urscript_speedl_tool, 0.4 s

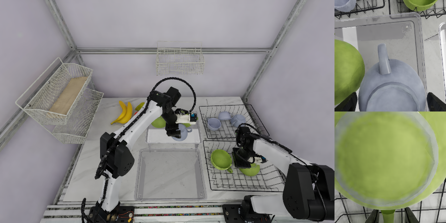R 379 764 277, 8 100 -2, -8 -1 -100, 33. L 65 610 396, 44 90 -1, -9 4 -100, 83. Camera 796, 1 76 64, 100 -1 0

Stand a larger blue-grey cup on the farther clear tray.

speedl(in_tool([0.003, 0.000, 0.001, 0.00, 0.00, 0.02]), a=5) # right
rq_move(164) # right
speedl(in_tool([0.001, 0.000, -0.001, 0.01, 0.00, -0.01]), a=5) # left
rq_move(138) # left
